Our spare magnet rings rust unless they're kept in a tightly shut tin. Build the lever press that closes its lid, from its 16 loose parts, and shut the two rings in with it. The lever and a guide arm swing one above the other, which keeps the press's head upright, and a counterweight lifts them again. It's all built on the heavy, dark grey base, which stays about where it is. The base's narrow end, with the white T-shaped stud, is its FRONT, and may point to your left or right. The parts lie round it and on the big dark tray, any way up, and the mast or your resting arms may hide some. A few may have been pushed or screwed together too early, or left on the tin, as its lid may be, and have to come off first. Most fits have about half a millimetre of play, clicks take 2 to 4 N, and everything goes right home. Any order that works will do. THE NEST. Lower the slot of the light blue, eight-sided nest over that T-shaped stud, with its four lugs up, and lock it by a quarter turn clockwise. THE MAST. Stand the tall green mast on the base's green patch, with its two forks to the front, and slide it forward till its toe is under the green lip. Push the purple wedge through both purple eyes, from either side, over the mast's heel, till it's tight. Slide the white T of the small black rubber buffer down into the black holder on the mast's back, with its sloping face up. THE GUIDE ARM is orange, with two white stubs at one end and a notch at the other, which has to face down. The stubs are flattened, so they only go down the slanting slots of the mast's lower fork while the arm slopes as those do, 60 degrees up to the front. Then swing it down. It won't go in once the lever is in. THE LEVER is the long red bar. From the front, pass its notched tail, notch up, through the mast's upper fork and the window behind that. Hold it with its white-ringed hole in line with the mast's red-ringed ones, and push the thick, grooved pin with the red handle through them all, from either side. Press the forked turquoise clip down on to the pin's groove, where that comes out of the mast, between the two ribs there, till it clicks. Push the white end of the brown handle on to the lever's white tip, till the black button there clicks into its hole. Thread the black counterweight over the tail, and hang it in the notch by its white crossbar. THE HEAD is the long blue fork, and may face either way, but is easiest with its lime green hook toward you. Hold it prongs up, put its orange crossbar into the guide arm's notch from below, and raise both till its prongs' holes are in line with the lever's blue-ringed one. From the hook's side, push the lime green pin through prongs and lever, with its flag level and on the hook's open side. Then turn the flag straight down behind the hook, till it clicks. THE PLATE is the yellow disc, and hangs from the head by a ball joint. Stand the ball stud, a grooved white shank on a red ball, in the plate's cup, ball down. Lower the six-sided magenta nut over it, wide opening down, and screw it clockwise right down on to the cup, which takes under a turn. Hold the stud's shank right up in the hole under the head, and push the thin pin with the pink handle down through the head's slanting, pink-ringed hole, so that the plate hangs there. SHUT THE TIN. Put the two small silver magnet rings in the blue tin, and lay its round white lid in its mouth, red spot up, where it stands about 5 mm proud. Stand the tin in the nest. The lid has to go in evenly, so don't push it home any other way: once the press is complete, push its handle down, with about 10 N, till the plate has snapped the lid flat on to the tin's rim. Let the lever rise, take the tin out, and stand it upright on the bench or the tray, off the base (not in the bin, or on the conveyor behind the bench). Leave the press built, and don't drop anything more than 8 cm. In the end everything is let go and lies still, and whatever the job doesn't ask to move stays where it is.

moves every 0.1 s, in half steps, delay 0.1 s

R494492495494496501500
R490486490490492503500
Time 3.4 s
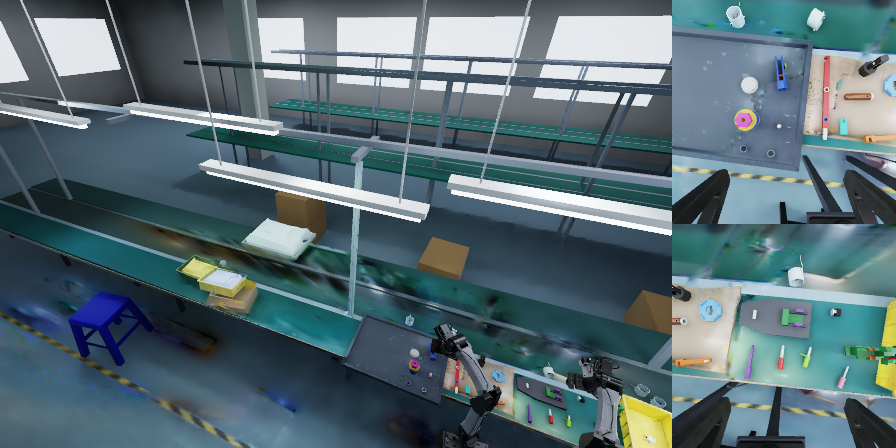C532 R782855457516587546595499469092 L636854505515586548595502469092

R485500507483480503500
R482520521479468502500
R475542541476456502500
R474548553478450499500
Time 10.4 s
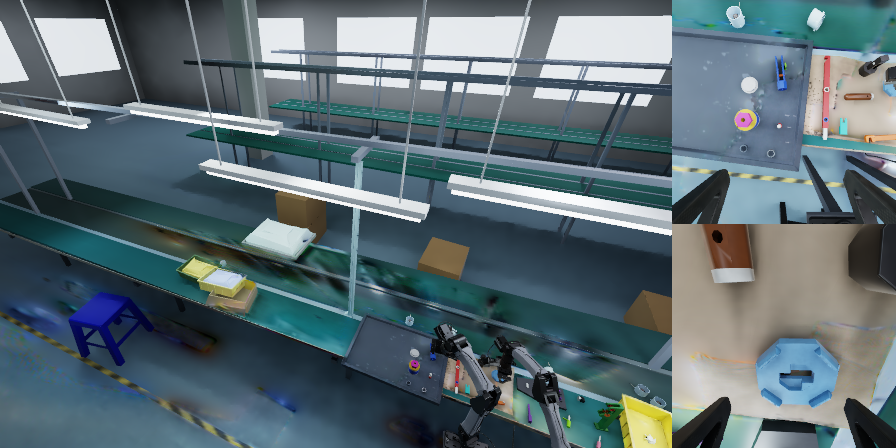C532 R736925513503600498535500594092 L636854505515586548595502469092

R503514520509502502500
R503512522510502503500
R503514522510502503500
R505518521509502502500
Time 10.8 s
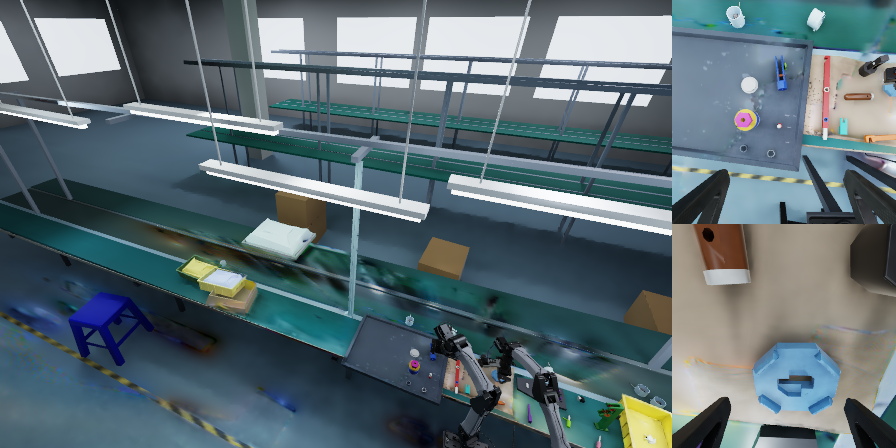C532 R736926513503600499535500594092 L636854505515586548595502469092

R502516521509502502500
R503518522510502503500
R503522520509502502500
R503524517506502502500
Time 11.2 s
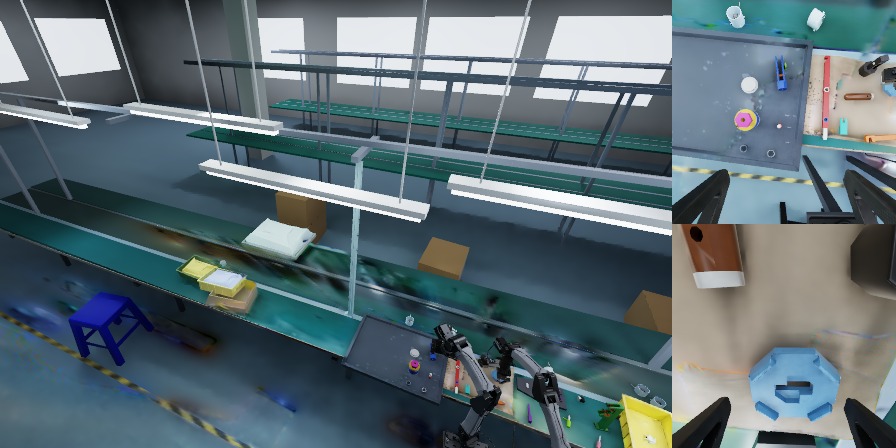C532 R736928513503600499535500594092 L636854505515586548595502469092

R503514520508502503500
R504512518508502503500
R504512518508502503500
R503512517506500502500
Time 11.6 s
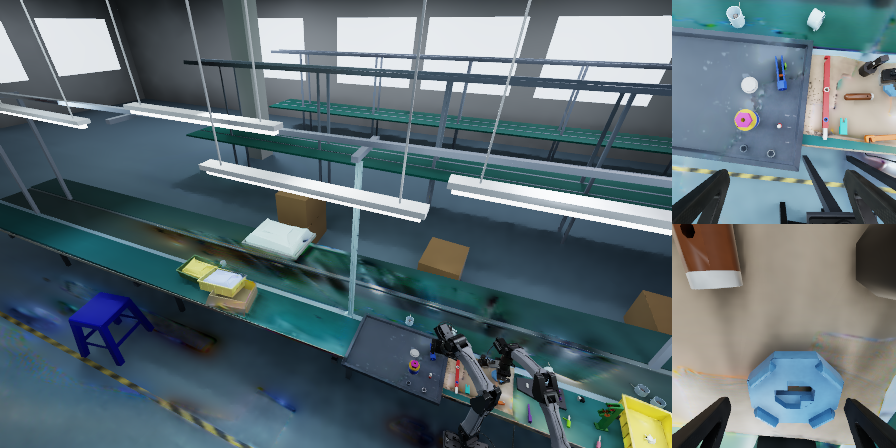C532 R736929513503600500535499594092 L636854505515586548595502469092

R503512517507500500500
R503510517507500500500
R502510514
R503506510
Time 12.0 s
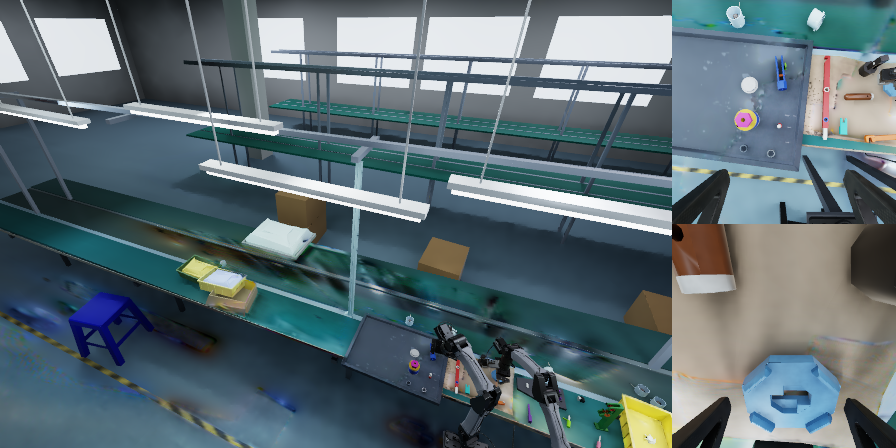C532 R736929514503600501535498594092 L636854505515586548595502469092

R502506507
R502504501
R503504500
R502504497
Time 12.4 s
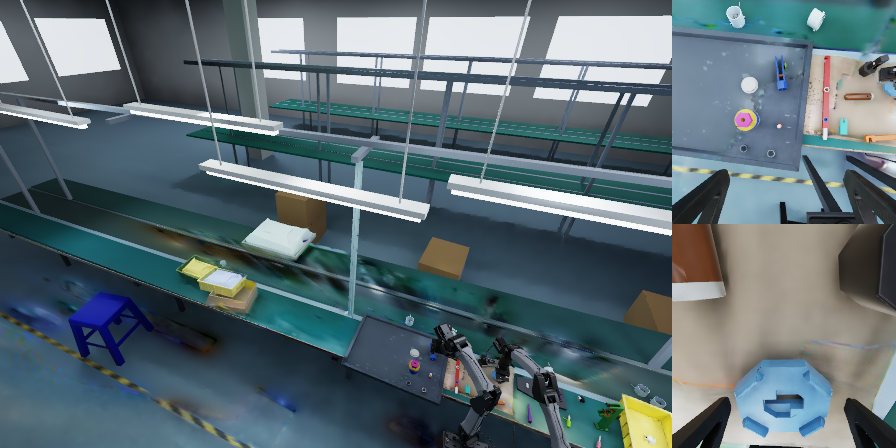C532 R735930516502600503535496594092 L636854505515586548595502469092

R502502497
R502504497
hold
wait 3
R500500500499500502460
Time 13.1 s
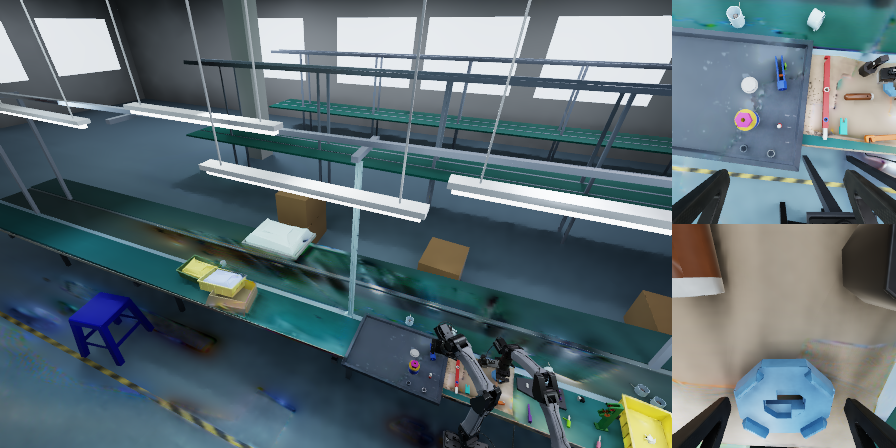C532 R736930515503600503535496594092 L636854505515586548595502469092

R500500500499500502460
R500500500500500500460
R499500502500500500460
R499500502500500500460
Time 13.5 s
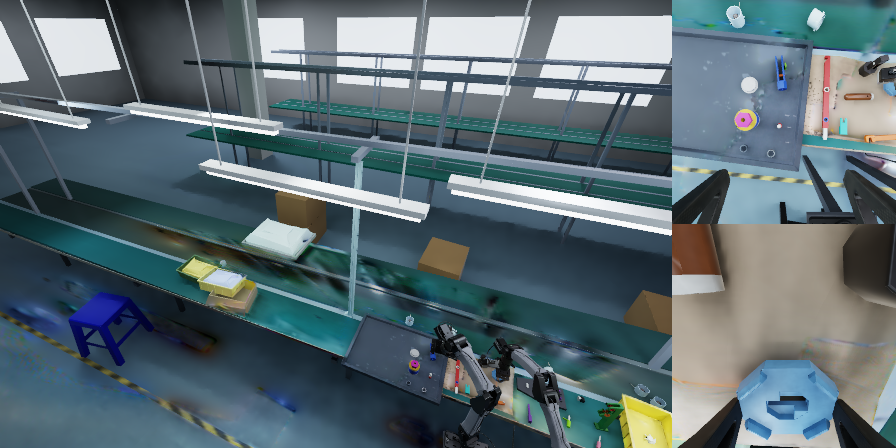C532 R736930515502600503535497594071 L636854505515586548595502469092

R499500502500500500460
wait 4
R500494497
R501490496497500500490
R501482496
R501474496500500500490
R501466488
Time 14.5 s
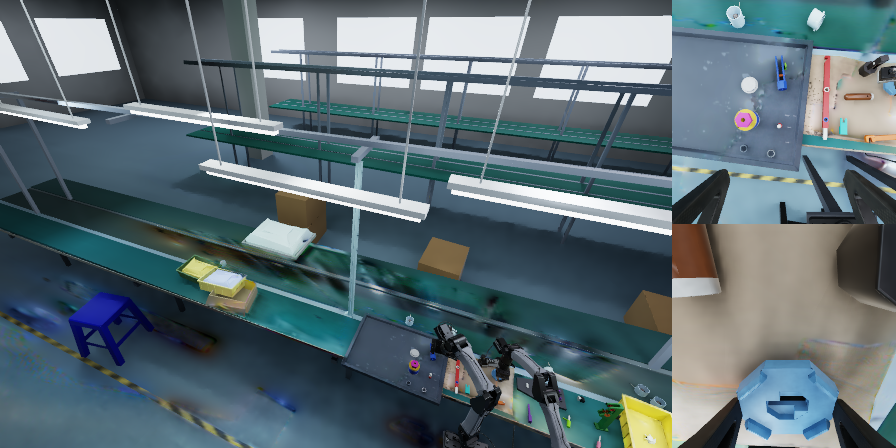C532 R736930516502600503535496594071 L636854505515586548595502469092

R501458481
R520444470502502501490
R537428463
R562424459506504502490
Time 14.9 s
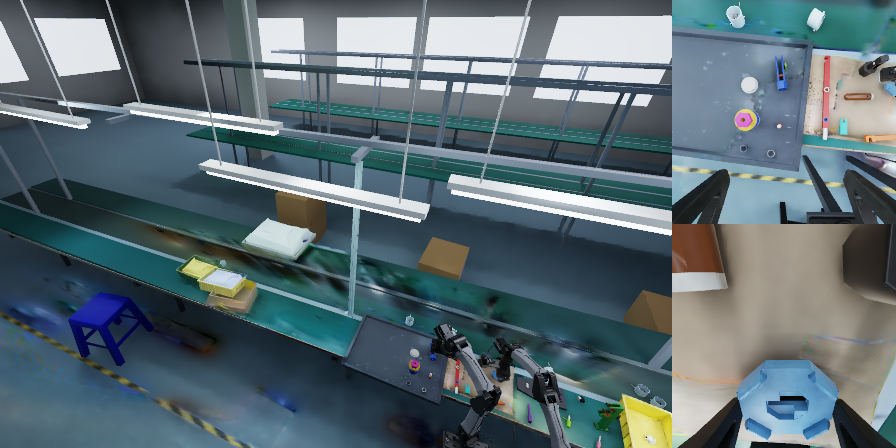C532 R737929514503600501535498594071 L636854505515586548595502469092

R579422471512504504490
R585432476512504504490
R557448487512500504490
R551456488512498504490
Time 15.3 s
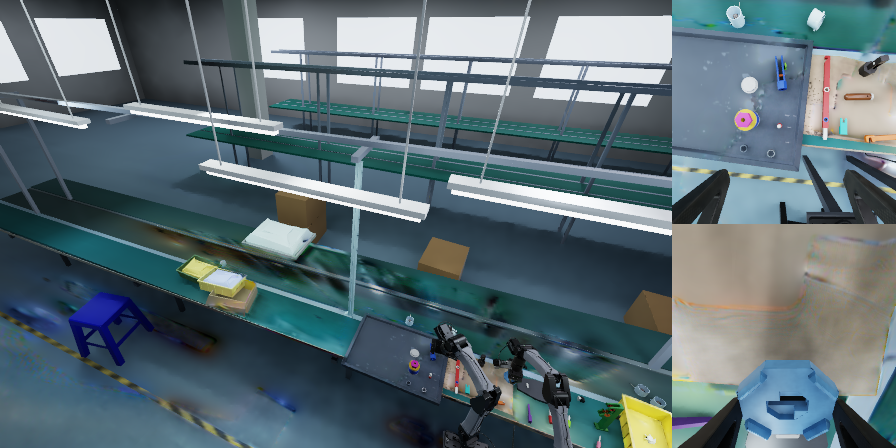C532 R751923508503600500540499592071 L636854505515586548595502469092

R555458483512498504490
R561456481514498505490
R565456483516500505490
R554460488516500505490
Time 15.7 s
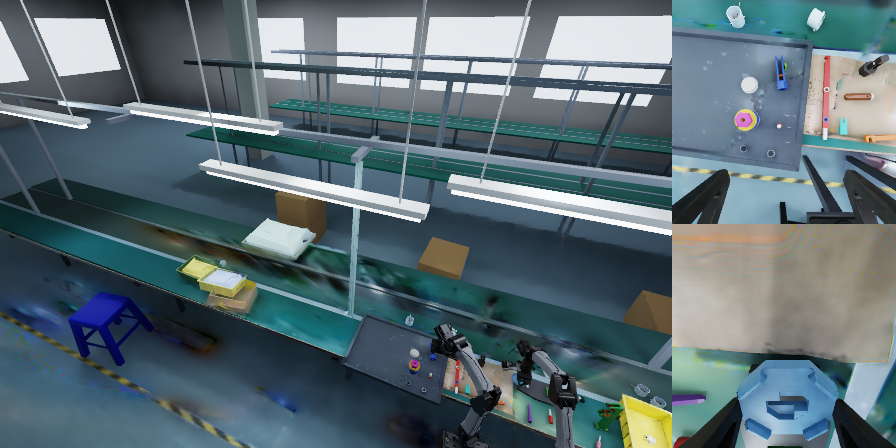C532 R761923504502600500541499591071 L636854505515586548595502469092

R536464489515498503490
R515464496515496503490
R505472496514496505490
R502474497514498505490
